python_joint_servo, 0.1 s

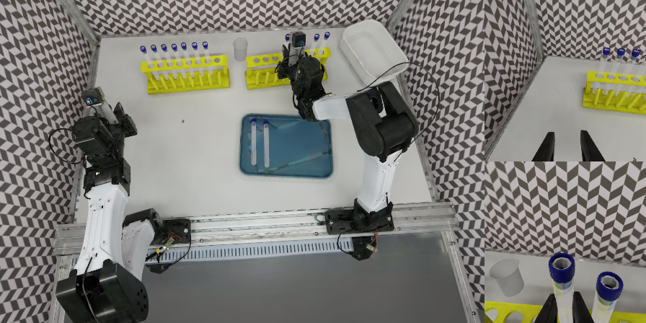R joints 22 121 61 53 13 1, 538 -124 143, 98 17 -13, 17 -99 0, 15. L joints 13 51 25 6 3 1, 322 377 198, 92 18 -34, 19 -98 0, 25. Camera -46 52 836, 30 -2 -95, -6 -100 0
right.servo_j([0.388, 2.110, 1.068, 0.920, 0.219, 0.017])
right.gripper.move(0.015)
left.servo_j([0.235, 0.882, 0.442, 0.111, 0.045, 0.011])
left.gripper.move(0.025)

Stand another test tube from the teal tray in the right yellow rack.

right.servo_j([0.387, 2.145, 1.058, 0.952, 0.219, 0.017])
right.gripper.move(0.000)
